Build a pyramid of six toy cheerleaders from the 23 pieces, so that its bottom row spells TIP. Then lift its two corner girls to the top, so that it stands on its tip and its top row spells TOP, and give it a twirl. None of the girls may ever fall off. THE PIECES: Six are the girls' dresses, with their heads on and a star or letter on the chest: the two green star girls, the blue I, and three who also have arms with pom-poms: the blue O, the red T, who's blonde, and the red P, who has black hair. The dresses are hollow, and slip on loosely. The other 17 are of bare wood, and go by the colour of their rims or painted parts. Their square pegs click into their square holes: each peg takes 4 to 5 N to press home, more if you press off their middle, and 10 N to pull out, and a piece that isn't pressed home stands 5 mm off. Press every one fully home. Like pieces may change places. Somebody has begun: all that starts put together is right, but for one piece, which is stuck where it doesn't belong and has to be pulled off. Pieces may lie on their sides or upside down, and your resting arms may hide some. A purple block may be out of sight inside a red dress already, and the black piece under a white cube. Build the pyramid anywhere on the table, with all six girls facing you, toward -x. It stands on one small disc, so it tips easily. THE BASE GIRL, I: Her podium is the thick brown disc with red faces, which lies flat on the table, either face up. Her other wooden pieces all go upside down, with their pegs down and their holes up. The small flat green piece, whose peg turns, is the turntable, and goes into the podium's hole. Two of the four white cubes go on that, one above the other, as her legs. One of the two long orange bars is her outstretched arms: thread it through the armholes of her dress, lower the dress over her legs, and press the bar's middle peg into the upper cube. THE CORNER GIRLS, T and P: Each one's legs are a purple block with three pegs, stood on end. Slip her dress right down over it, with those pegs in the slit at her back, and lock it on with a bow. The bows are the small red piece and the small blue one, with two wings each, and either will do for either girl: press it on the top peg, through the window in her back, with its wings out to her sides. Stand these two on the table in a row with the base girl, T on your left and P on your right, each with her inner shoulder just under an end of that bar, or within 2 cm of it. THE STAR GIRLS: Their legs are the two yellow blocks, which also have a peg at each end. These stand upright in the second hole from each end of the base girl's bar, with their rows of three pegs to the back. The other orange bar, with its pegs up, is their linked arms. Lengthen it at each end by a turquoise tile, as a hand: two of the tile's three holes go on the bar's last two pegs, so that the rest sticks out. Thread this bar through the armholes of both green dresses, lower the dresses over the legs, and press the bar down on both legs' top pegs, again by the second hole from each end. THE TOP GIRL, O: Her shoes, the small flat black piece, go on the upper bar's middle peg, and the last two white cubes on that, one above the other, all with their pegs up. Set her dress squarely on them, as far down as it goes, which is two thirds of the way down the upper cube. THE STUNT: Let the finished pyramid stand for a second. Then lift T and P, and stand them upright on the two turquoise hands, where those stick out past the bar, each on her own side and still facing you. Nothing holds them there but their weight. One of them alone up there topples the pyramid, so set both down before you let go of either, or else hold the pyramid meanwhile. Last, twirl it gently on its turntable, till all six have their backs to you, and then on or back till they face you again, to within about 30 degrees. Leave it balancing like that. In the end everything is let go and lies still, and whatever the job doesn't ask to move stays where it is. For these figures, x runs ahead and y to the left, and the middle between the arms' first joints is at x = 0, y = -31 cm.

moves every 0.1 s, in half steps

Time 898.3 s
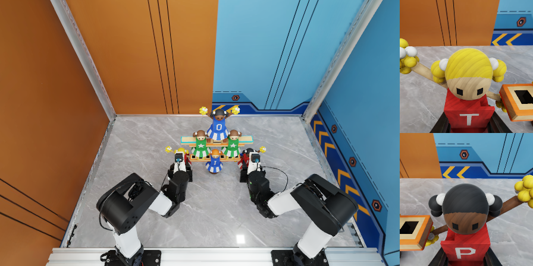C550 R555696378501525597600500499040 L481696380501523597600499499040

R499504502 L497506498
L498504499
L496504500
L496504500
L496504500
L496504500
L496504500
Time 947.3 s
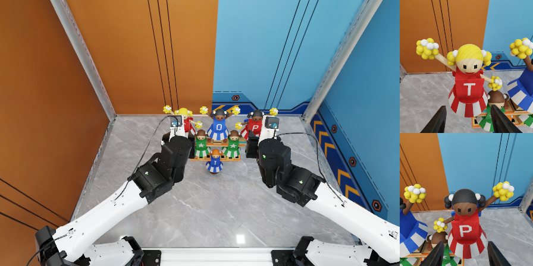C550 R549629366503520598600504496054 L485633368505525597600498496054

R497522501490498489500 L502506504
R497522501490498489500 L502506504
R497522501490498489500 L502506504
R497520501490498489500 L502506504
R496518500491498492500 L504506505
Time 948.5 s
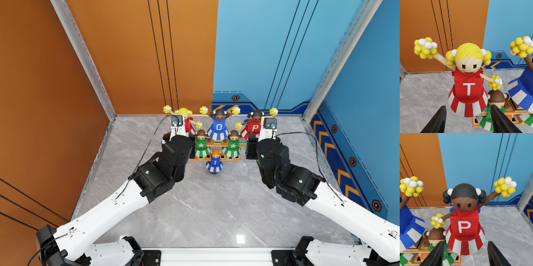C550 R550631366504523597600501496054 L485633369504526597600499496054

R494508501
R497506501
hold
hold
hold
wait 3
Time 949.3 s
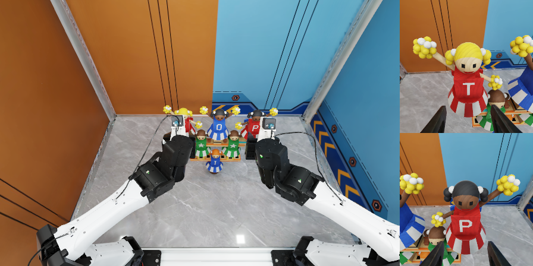C550 R549632366504524597600500496054 L485633369504526596600499496054

hold
hold
hold
R514516485493496493500 L492516476496508507507
R525534471485490486500 L483530452492516512507
R539548458480486480500 L474544429490524520500
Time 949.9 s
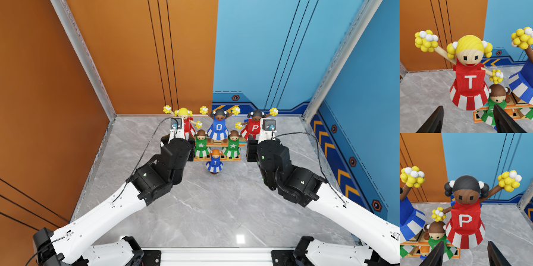C550 R550634364501527596600497500054 L484635365506528596600501493060

R531544466483488482500 L481536440492522516500
R538554463481488481500 L492536450494524517500
R541562458478486479500 L499546457494528517500
R552572445475484477500 L501558451492534521500
R543558454479486482500 L500544455495532516500
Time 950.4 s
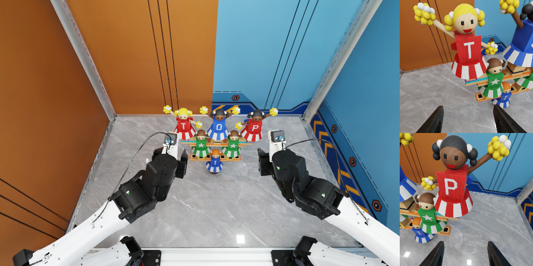C550 R557640356496536593599489508054 L481641356516531594598507481060

R538562451477480483500 L510534469499534513500
R534572446476476482500 L521538482500538514500
R535580437473472483500 L525544490501540517500
R536582440475466484500 L529544502506544516500
R536586447477462483500 L534538510510546514500
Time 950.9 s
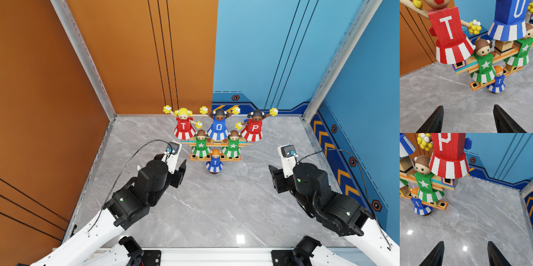C550 R568650345487547587596484523054 L482650353532537588591515461060

R529586454479460484500 L535532513511546512500
R516584482485456490500 L535532515515550514500
R505586510489452495500 L536536518517552514500
R496574521493454500500 L534536514516548512500
R481552538503454507500 L532532509517548511500
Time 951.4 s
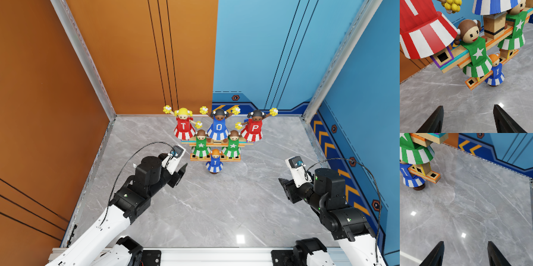C550 R578667343479558579592483537054 L484661357546539579578523442060

R473536557510458511500 L529524507519548507500
R484538570511466512500 L522526507521546508500
R488526559511476509500 L521520501517540506500
R493526555510480511500 L519518496520540506500
R499532554505486510500 L515520495521540504500
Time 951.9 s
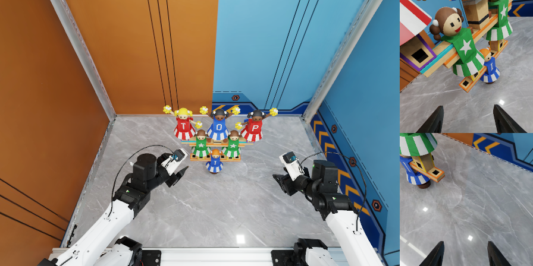C550 R578677353466559573587490549054 L485667359558539571566529430060

R507546559500490512500 L509530496523542505500
R508540548501492510500 L510526495518538505500
R507540523494498506500 L505530489526544504500
R509536501491502504500 L499536483530552505500
R505520496494502501500 L489550481536558504500
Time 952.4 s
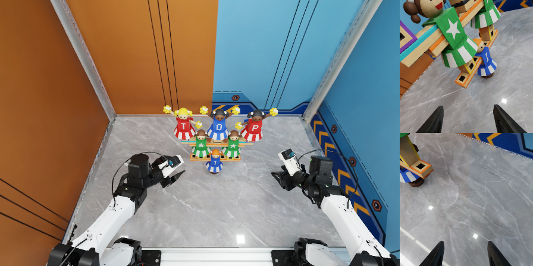C550 R580686360462563568587497550054 L482678361570537561549536421060

R505518496 L487548475539562501500
R502514497 L494536487544560497500
R502514497 L499524502546556494500
R502514497 L512510526540546493500
R502512497 L518496550536536492500
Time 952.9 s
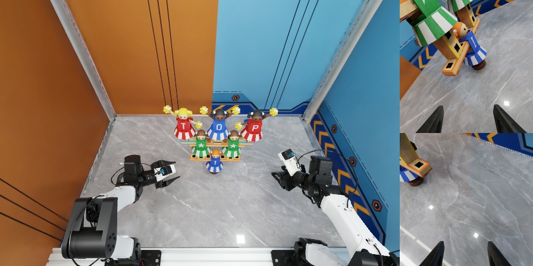C550 R580686360462563568587498550054 L479691364584530545529544415060

R502512497 L521474563536530492500
R502512497 L520478558529524492500
R502512497 L521492542520520494500
R502512497 L519502526513516494500
R502512497 L516504520509514496500
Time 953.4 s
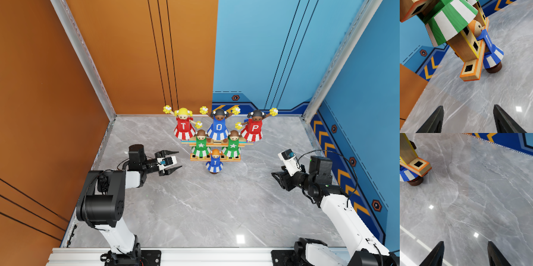C550 R580687360463563568587498550054 L481691377588523541524552418060

R500510496 L516500515508512495500
R501504498 L514498511508512495500
L515500507505512496500
L513502506502510497500
L513500506502510497500
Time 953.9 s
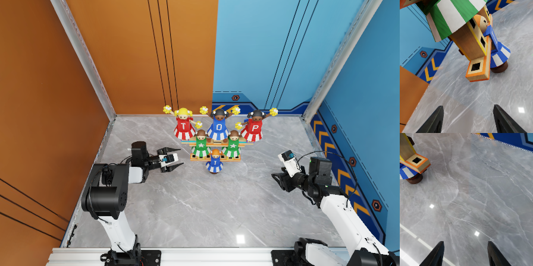C550 R581688359463564567587499549054 L482692381589522540523554419060

L512504503502510497500
L510504499502510497500
L509502494502510497500
L508498491502510497500
L508496491502510497500
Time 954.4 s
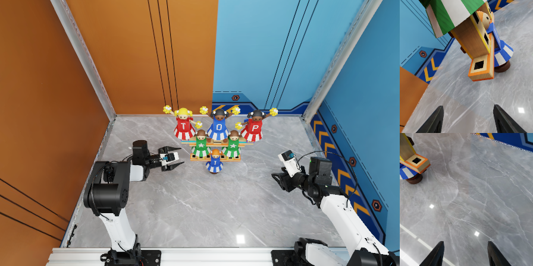C550 R581688359463564567587499549054 L483693383589522539522553418060

L508498491502508497500
L508500488502508497500
L508500488502508497500
L508502488502508497500
L508502488500508496500
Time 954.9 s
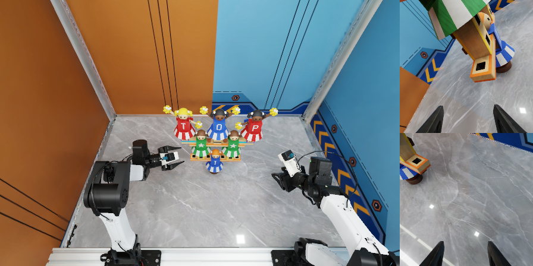C550 R581688359463564567587499549054 L483692383589522539522554419060

L509502487499508497500
L509502487499508497500
L507502485499508497500
L506502487499508497500
L506502487499508497500
L506502487499508497500
L506502487499508497500
L506502487499508497500
L506502487499508497500
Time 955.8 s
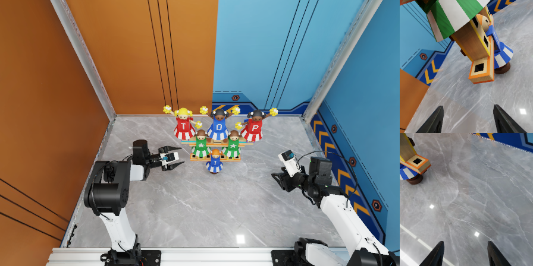C550 R581688359462564567587499550054 L483692382590521537521554419060

L504502490
L502504494
L502502497
L502502497
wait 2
L511500502498498499500
L521498504498496499500
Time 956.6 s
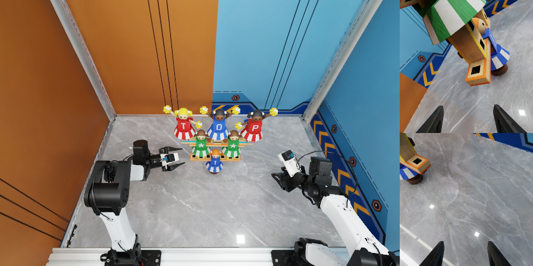C550 R581688359462564567587499550054 L484692382591520536520554418060

L528500504
L530502505498494499500
L527506506498492499500
L527508503497492501500
L525510502497492501500
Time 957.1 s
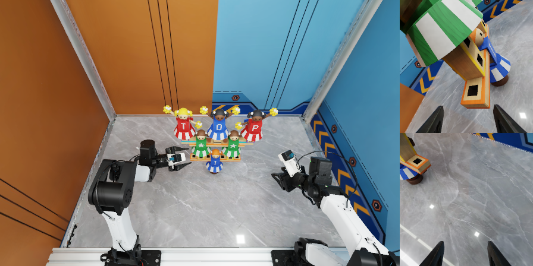C550 R581688359462564567587499550054 L492691381592519534518555418060

L524510503497492501500
L521510504496492500500
L518510505496490500500
L513508506497490501500
L510506504497492501500
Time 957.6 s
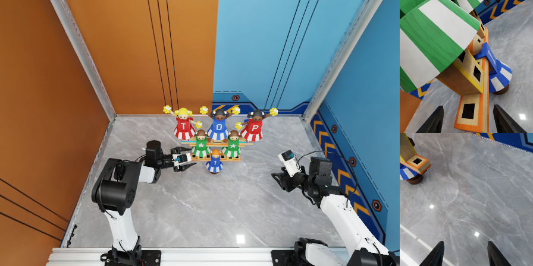C550 R581688359462564567587499550054 L497692381592520534518554418060

L509508501497494501500
L512510500497494501500
L512510500
L506508502497494501500
L500506504497494501500
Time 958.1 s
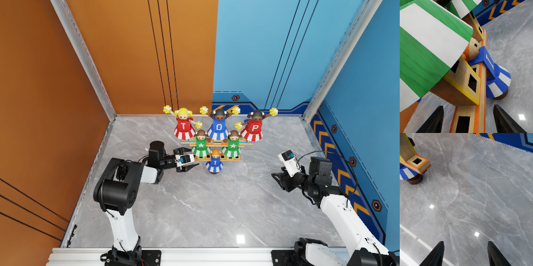C550 R581688359462564567587499550054 L500692380592520533518554418060

L494506506497494501500
L494506506497494501500
L495506504497494501500
L497506505497494501500
L495506504497494501500
L495506504497494501500
L495506504497494501500
L495506504497494501500
L495506504497494501500
L495506504
L496506502
L497504501
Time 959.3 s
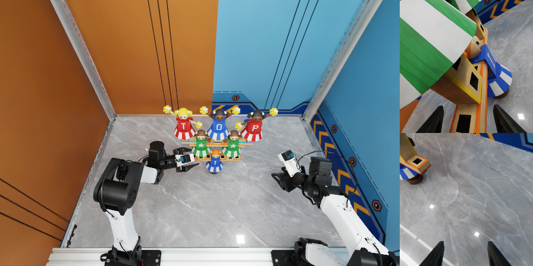C550 R581688359462564567587499550054 L500693380592521534519553417060

hold
hold
hold
hold
hold
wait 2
